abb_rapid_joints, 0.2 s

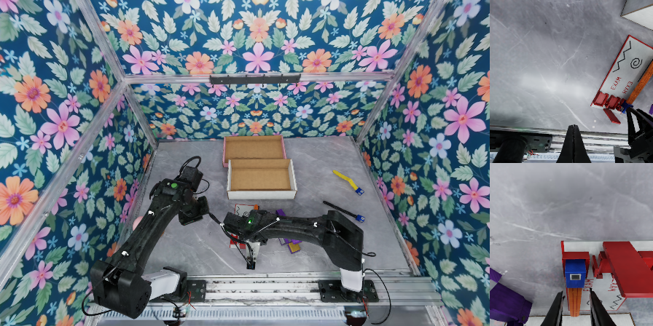R joints 67 111 82 -55 14 -107, 181 28 50, 24 -3 -97, 9 100 0, 27. L joints -17 73 67 -75 7 -33, 217 225 162, 11 -14 -98, 28 -95 17, 0. Camera -107 50 910, 61 1 -79, 0 -100 -2
T_ROB_R: MoveAbsJ [67.1,111.4,82.0,-55.4,14.0,-106.6], vmax, fine, tool0;
T_ROB_R: g_MoveTo 26.8;
T_ROB_L: MoveAbsJ [-16.6,72.5,67.2,-74.6,6.6,-33.5], vmax, fine, tool0;
T_ROB_L: g_MoveTo 0.0;

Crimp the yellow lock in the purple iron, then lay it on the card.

T_ROB_R: MoveAbsJ [67.5,107.9,89.0,-65.6,13.4,-105.9], vmax, fine, tool0;
T_ROB_R: g_MoveTo 26.6;
